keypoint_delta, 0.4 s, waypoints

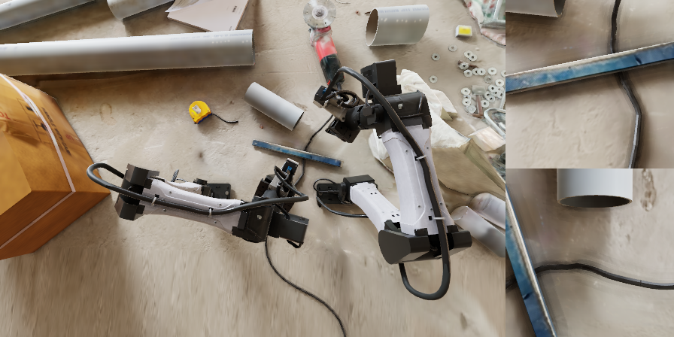R 162 662 203, -33 92 20, 56 2 83, 44. L 19 680 46, 29 76 58, 89 0 -46, 42. Camera 849, -10 99 12, 100 10 0

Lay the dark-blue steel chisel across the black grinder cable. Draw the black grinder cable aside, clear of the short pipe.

R501495501495498502500495510 L501498500496501499504502496
